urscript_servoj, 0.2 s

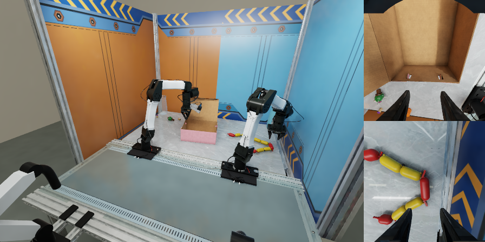R joints -36 101 75 -54 -7 -38, 304 -499 91, 22 -2 -98, 4 -100 3, 48. L joints -34 104 97 -81 1 49, 287 111 164, 3 -4 -100, -99 -13 -3, 53. Camera -828 -270 634, 86 33 -39, 36 -93 0
servoj([-0.6273, 1.7585, 1.3055, -0.9342, -0.1174, -0.6572]) # right
rq_move(124) # right
servoj([-0.5944, 1.8161, 1.7015, -1.4050, 0.0143, 0.8556]) # left
rq_move(112) # left

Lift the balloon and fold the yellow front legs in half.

servoj([-0.6285, 1.7755, 1.3028, -0.9379, -0.1355, -0.6665]) # right
servoj([-0.5926, 1.7981, 1.7087, -1.4042, 0.0070, 0.8560]) # left
rq_move(115) # left
